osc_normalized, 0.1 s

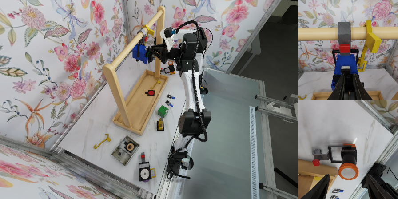R 278 -394 150, -22 -15 -97, -85 -45 26, 69. L 299 -33 488, 100 -5 -2, -5 -100 0, 17. Camera 92 508 883, 22 -52 -83, -92 -38 -1

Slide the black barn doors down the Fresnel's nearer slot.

[0.000, 0.000, 0.000, 0.000, 0.000, 0.000, -0.49, 0.000, 0.000, 0.000, -0.002, -0.001, 0.003, 0.78]
